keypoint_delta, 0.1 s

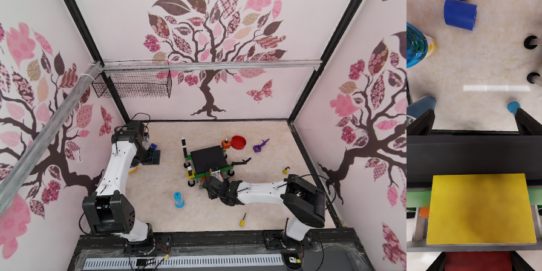R 57 838 369, -17 79 59, 96 0 27, 64. L -267 693 419, -2 98 20, 100 1 3, 94. Camera 888, -1 77 64, 100 1 0

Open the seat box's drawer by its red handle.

R512496465507499505497497501 L500500500
